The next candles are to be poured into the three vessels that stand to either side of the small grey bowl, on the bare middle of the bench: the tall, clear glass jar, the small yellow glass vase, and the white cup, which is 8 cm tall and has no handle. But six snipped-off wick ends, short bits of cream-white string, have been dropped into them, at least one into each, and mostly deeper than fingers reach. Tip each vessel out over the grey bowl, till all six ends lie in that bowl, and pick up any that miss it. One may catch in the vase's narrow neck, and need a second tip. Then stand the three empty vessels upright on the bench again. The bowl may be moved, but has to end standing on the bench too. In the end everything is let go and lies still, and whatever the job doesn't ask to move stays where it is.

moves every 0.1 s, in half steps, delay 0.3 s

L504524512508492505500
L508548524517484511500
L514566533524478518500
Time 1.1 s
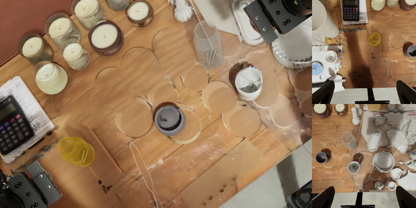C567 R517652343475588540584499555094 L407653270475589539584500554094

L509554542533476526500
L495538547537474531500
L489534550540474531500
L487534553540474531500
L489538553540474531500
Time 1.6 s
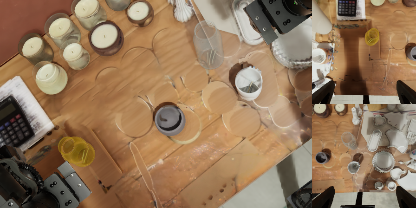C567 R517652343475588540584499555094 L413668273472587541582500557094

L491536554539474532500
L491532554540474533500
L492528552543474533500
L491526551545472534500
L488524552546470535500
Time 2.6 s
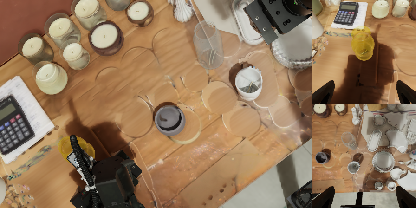C567 R517652343475588540584499555094 L420703288440560553570507571094

L478482531545462530500
L481490526539464528500
L482490517533464526500
L480478516534464525500
L482474517532466524500
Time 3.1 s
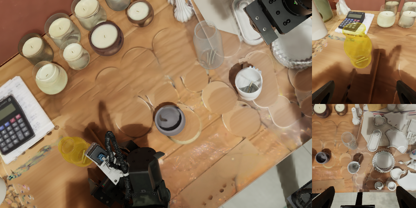C567 R517652343475588540584499555094 L420713294424542549557509581094

L485474516530470520500
L485476512526470519500
L485480509521470519500
L486486507518468519500
L488488504515472517500
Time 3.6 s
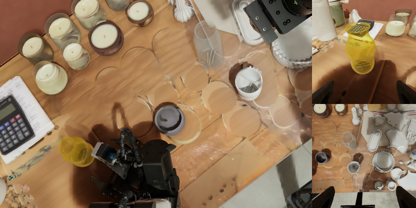C567 R517652343475588540584499555094 L417715297412527540543507590094

L491486499513478513500
L496484495511486509500
L498486496508490505500
L499490497507492504500
L501494498505494503500
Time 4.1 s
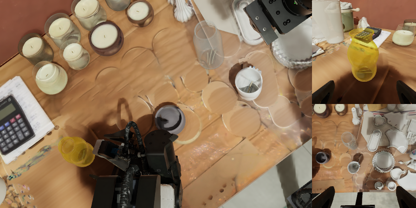C567 R517652343475588540584499555094 L415715299406518529531504595094

L501496498503496502500
hold
hold
hold
hold
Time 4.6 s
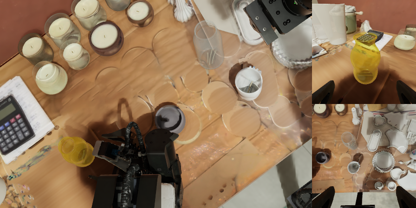C567 R517652343475588540584499555094 L415713298405515527527502596094

hold
L475510512501492503500
L449520524501482506500
L447518523500484507500
L432512513499480509500
L427506510499478509500
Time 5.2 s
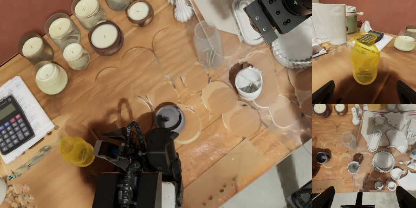C567 R517652343475588540584499555094 L415714299405514526527501596094

L433502511499480509500
L446498506497484508500
L466496497497490505500
L478496497495494504500
L483496496494496501460
